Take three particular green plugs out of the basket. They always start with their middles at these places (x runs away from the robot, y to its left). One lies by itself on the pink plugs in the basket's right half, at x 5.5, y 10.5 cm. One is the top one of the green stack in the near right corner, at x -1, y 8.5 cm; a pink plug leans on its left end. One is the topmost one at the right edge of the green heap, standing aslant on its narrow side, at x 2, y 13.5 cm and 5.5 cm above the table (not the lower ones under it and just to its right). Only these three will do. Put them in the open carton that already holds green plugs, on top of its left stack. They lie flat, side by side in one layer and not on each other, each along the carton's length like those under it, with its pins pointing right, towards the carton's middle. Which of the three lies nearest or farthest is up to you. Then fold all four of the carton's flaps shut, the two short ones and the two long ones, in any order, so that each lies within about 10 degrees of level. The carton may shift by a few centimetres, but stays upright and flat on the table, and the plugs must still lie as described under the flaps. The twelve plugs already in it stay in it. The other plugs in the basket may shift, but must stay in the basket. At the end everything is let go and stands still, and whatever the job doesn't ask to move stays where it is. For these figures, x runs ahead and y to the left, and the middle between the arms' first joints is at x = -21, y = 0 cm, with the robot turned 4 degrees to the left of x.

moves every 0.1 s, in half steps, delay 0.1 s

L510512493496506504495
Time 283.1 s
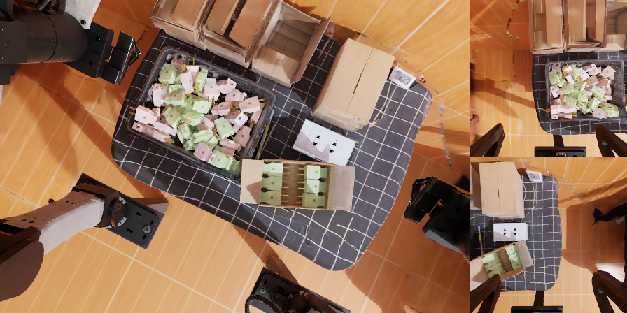C582 R577621252520589541590500455093 L455621313520590539590499455093

L521526487488510508495
L542554472475522517485
L559580461465530524487
L577610443450540534476
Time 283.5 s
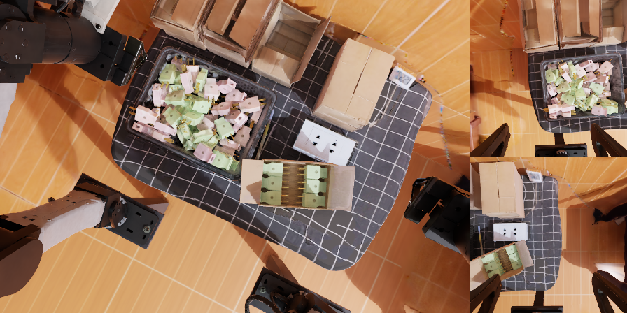C582 R577621252520589541590500455093 L460625311520592533586500448080

L582626432443546542482
L586632426439550544474
L584632422438550547483
L573616427443546542479
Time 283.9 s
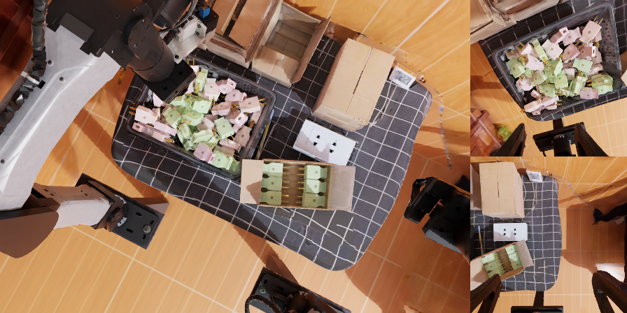C582 R577621252520589541590500455093 L478645302507600502568497427047

L563604430448542539487
L537586444462532528489
L520572452472522516495
L500552464484510508500
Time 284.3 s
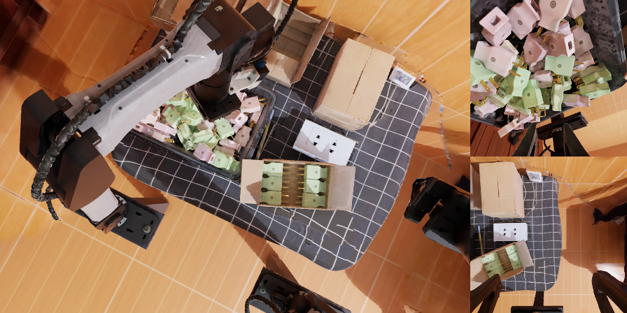C582 R577621252520589541590500455093 L489665294485597479552490415027

L490544471487504506500
L491528478491502504500
L495514482493502504500
L496504484493502504500
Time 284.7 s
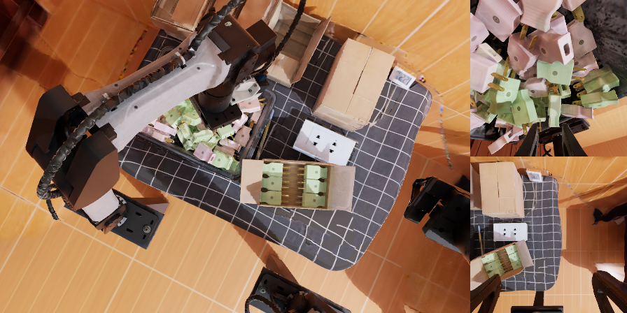C582 R577621252520589541590500455093 L488671292483596477550489414026

L495500482491502504500
L493500481491502504500
L492500479491502504500
L491500482492502506500
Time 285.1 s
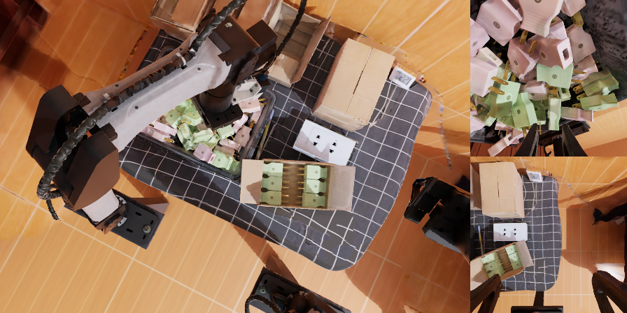C582 R577621252520589541590500455093 L489672292484596478550488414026

L490500485492502506500
L490500489494502505500
L492500493496500504500
L496500496
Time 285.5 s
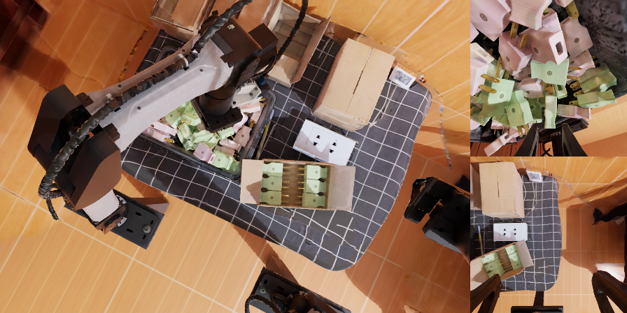C582 R577621252520589541590500455093 L488672290482595475550487414026

hold
hold
hold
hold
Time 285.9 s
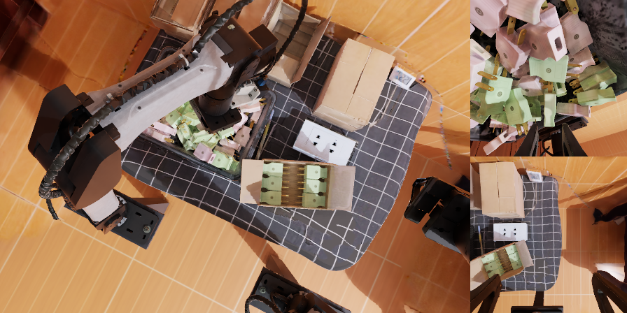C582 R577621252520589541590500455093 L488672289481595474550486414026

L498512496499502498500
L495524494498504496500
L496534491500504496500
L502534499504502491500
L509526504508502489500
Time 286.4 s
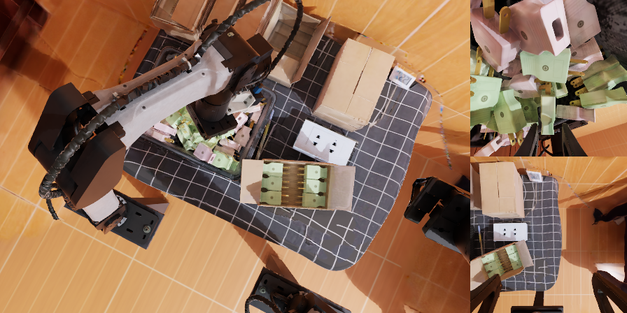C582 R577621252520589541590500455093 L485676286478593470549485414026

L513518509507502487500
L516510510509502487500
L516506510508500489500
L513504509508500489500
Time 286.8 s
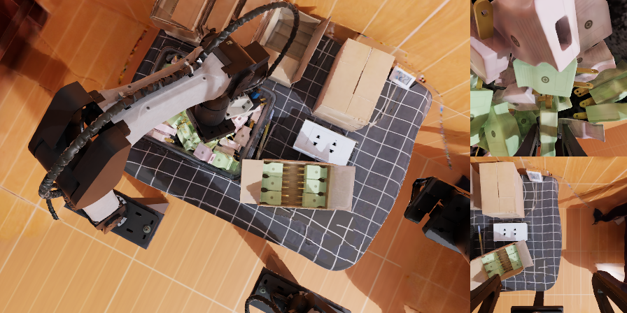C582 R577621252520589541590500455093 L485680286479593471549484414026

L511500508507500492500
L511498508507500492500
L508494507505500493500
L508494507505500493500
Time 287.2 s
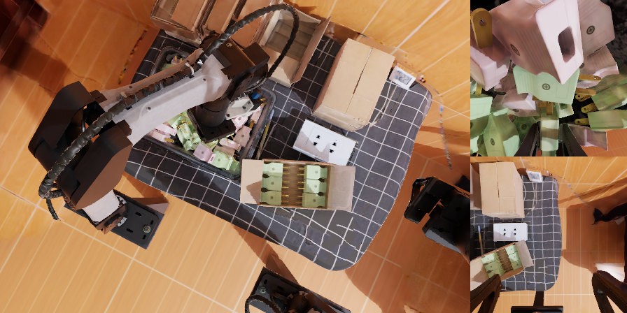C582 R577621252520589541590500455093 L485681286479594471549484414026

L508492507505500493500
L508492507505500493500
L508492507505500493500
L507492505505500493500
L504494504504500496500
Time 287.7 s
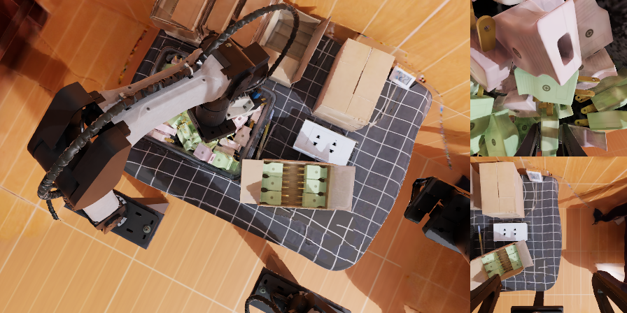C582 R577621252520589541590500455093 L486681286481594472548484414026

L504496503
hold
hold
hold
L501502502500500500481
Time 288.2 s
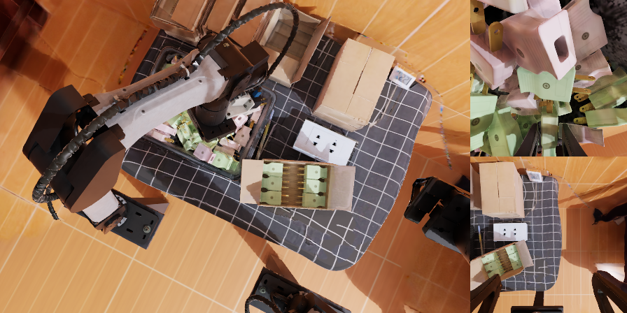C582 R577621252520589541590500455093 L486680287483595474548485414026

L501502502500500500481
L501502502500500500492
L500502500500500500493
L500502500500500500493
L500502500500500500493
L488494499
L479486497
L473462496
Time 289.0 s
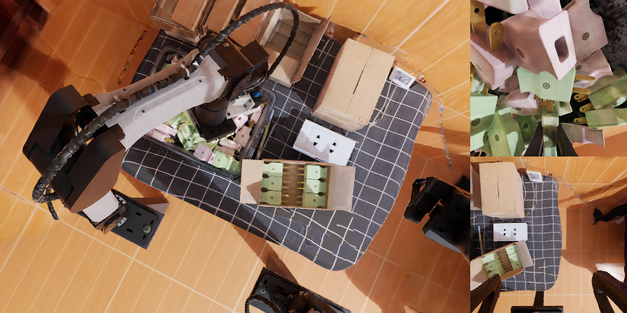C582 R577621252520589541590500455093 L486680287483595474548485414014

L472440494
L483412488501502502490
L495390487503504501490
L534404470515518486490
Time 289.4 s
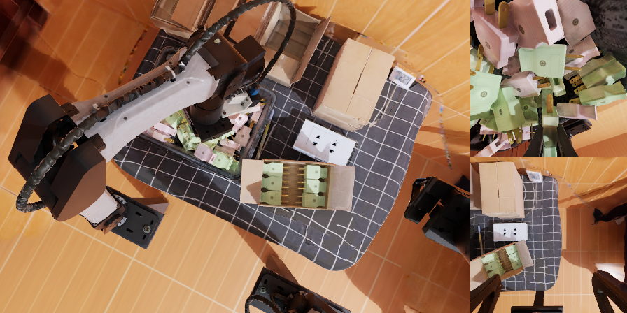C582 R577621252520589541590500455093 L485672286485596475547485413014

L562426449527528473490
L586456430535540462490
L605476436542540454490
L614492447546538450490
